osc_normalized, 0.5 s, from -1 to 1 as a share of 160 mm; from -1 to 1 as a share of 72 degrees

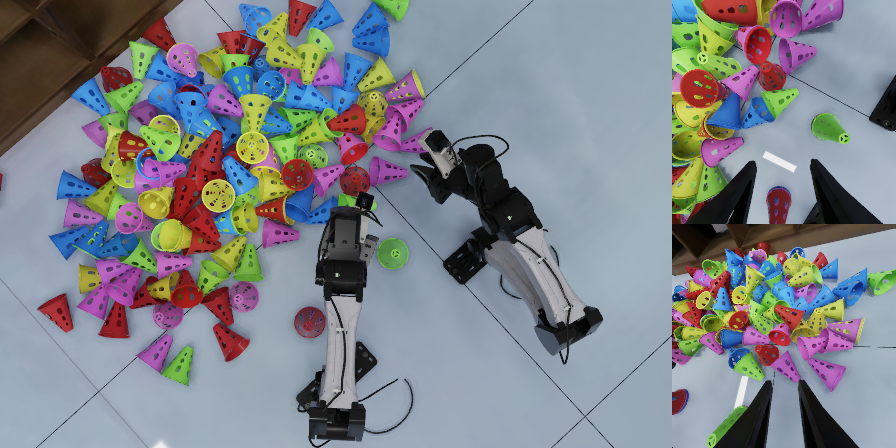R 238 -216 197, 75 21 -63, 9 -97 -22, 30. L 224 -11 177, 17 -29 -94, -88 -47 -1, 57. Camera 206 40 1499, 4 -3 -100, -67 -74 0

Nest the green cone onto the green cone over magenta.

[0.000, 0.000, 0.000, 0.000, 0.000, 0.000, 0.34, 0.000, 0.000, 0.000, 0.003, 0.003, -0.002, -0.26]
